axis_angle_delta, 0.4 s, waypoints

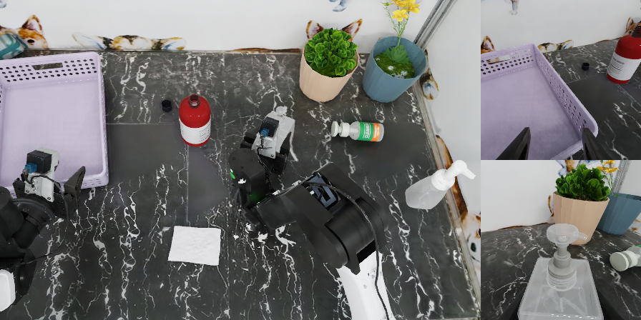R 473 -161 64, 89 -43 -13, -42 -90 7, 61. L 358 266 125, 90 -30 -30, -33 -94 -5, 51. Camera -4 2 858, 45 -9 -89, -5 -100 7

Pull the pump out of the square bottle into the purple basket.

right position: -2.8 6.5 3.4; rotation: 0.14 -0.19 0.97 25.5; gripper: 2.0
left position: -0.8 -3.0 0.3; rotation: 0.09 0.22 -0.97 20.1; gripper: 5.0
